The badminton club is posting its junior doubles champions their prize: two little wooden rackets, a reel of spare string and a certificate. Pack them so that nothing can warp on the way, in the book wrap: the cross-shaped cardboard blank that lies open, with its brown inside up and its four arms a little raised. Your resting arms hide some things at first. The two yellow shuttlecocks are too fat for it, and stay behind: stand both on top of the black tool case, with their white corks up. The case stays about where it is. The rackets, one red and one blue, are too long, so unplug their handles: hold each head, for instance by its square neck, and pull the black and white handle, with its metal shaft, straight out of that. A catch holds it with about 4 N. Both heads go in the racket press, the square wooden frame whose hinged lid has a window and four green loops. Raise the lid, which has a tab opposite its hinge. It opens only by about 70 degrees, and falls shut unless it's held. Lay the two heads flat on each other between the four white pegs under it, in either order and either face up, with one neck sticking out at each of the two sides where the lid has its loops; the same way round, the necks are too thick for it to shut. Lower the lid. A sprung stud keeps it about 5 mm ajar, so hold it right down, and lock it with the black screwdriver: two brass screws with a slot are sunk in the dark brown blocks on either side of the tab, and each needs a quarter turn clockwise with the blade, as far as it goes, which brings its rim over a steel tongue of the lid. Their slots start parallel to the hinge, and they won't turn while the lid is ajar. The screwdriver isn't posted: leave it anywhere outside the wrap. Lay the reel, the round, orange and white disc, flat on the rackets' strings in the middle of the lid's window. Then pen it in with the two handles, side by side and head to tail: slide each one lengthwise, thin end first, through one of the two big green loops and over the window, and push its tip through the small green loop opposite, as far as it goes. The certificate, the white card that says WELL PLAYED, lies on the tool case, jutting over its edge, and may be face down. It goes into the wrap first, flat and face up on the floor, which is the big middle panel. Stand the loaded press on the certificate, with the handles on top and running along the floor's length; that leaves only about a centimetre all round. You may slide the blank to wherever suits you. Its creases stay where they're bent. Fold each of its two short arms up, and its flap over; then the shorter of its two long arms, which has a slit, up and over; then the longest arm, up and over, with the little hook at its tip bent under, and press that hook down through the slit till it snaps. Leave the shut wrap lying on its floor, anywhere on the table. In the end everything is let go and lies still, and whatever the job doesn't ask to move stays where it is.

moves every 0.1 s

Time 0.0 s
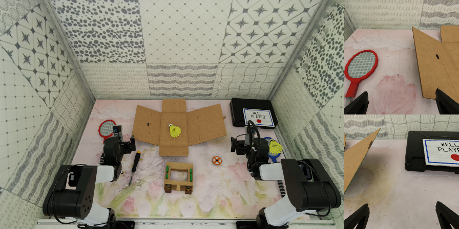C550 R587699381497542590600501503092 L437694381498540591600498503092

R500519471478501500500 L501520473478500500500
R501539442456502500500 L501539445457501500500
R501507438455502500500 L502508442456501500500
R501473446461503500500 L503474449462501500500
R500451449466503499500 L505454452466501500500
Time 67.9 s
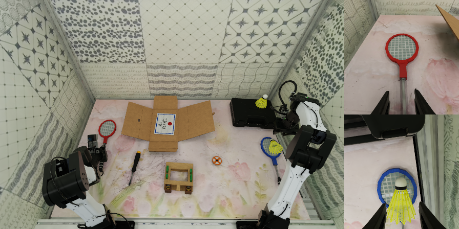C550 R637698385502600508598500480045 L406705374493545589600500508034

R501532506502501499500
R499531502500500500500
R498522502
R499518503
R498515502501500499500
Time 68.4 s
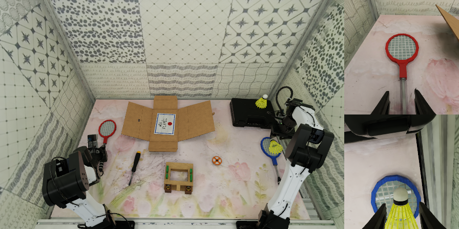C550 R637707385502600507598500479045 L406705374493545589600500508034

R498516501
R497515500499500500500
R497513501
R497513500
R497513500
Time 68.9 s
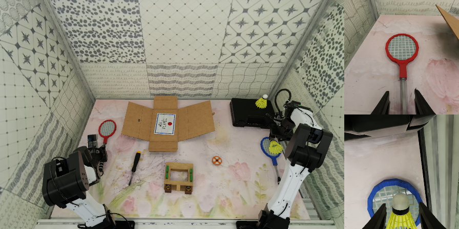C550 R637711385501600506598500478045 L406705374493545589600500508034

R497514499
R497512500
R497510500
R497507501
R497506500
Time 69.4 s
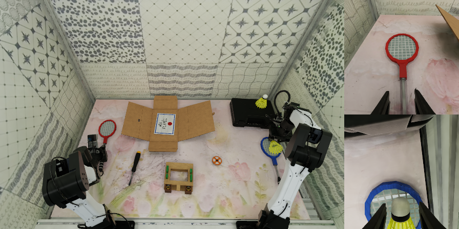C550 R637713385502600507598500478045 L406705374493545589600500508034

R497505500
R496505499
R497504500
R498502500
hold
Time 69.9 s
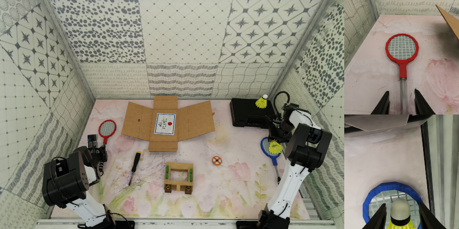C550 R637715384502600506598500478045 L406705374493545589600500508034

R500500501499500500495
R499500500499500500495
R499500500499500500494
R500498500500500500494
R500497500500500500494
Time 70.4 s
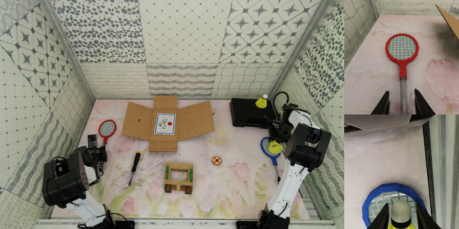C550 R637715384502600506598499478036 L406705374493545589600500508034

R500498500500500500494
R500498500500500500494
R501497501500500500494
R501497501500500500494
R501498501501500500494
